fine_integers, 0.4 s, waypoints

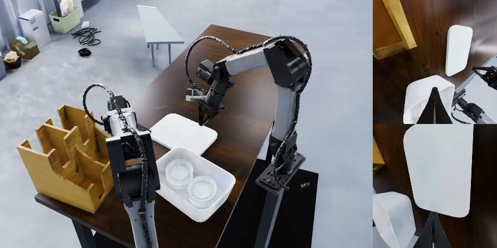R 320 -267 82, 17 40 -90, -3 -91 -41, 3. L 359 -10 123, 10 -53 -84, 3 -85 53, 0. Camera -280 537 939, 49 -58 -65, -77 -64 0
32010,-26710,8194,-27084,858,-2292,325,35890,-957,12310,25797,700,1158,0

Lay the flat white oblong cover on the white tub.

38609,-33208,6304,-25310,-129,-1959,280,38291,-10341,6346,24693,887,303,0
